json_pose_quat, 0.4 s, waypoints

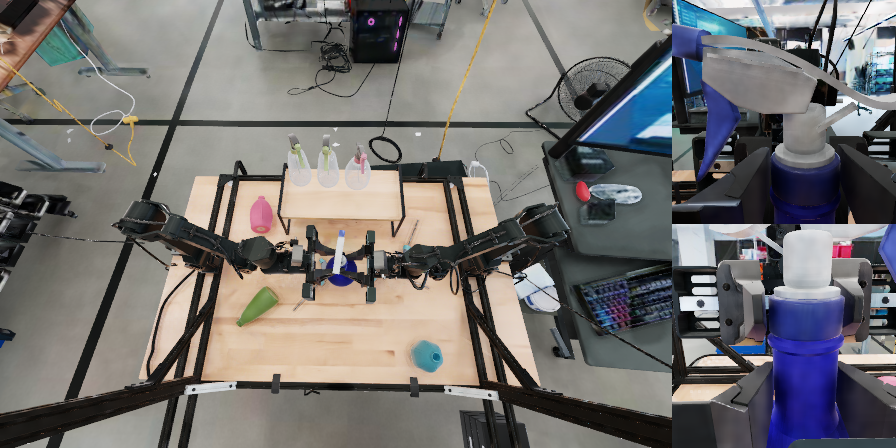R -67 0 268, 3 100 -1, 100 -3 2, 29. L -68 2 303, 0 -99 14, -100 0 -2, 33. Camera -253 8 928, 42 1 -91, 1 -100 0
{"right": {"position": [-0.067, 0.000, 0.268], "rotation": [0.484, -0.504, -0.499, -0.513], "gripper": 0.029}, "left": {"position": [-0.068, 0.002, 0.303], "rotation": [0.532, 0.458, -0.467, 0.538], "gripper": 0.033}}

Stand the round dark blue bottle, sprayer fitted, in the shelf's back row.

{"right": {"position": [-0.067, 0.000, 0.270], "rotation": [0.540, -0.439, -0.552, -0.459], "gripper": 0.000}, "left": {"position": [-0.067, 0.002, 0.300], "rotation": [0.586, 0.406, -0.517, 0.474], "gripper": 0.000}}
